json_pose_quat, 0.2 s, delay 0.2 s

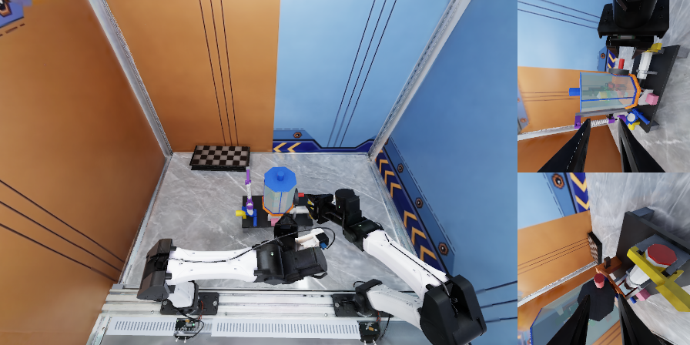R 322 -132 183, 70 53 -47, -54 -3 -84, 36. L 189 -29 275, 94 -12 -31, -32 -11 -94, 37. Camera -131 52 897, 64 1 -77, 1 -100 -1
{"right": {"position": [0.322, -0.132, 0.183], "rotation": [0.491, -0.700, 0.494, -0.156], "gripper": 0.036}, "left": {"position": [0.189, -0.029, 0.275], "rotation": [0.353, -0.579, 0.566, -0.469], "gripper": 0.037}}

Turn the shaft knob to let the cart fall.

{"right": {"position": [0.328, -0.130, 0.188], "rotation": [0.504, -0.692, 0.488, -0.169], "gripper": 0.037}, "left": {"rotation": [0.353, -0.578, 0.567, -0.469], "gripper": 0.036}}
